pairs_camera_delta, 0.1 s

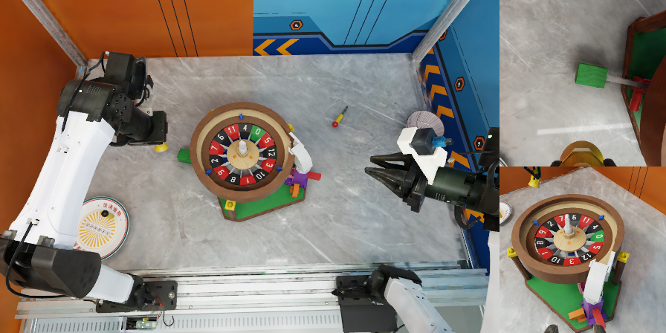R 229 -1 538, -77 -27 58, 52 -79 33, 20. L -216 -71 687, 8 12 99, 100 -3 -8, 24. Camera 837, 0 -36 -93

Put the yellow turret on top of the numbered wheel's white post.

R: position x=+0 y=+0 z=+0 rotation rx=-0.1 ry=+0.0 rz=+0.0 grip=+1 | L: position x=+61 y=-5 z=-47 rotation rx=+8.0 ry=+13.9 rz=+18.6 grip=-24
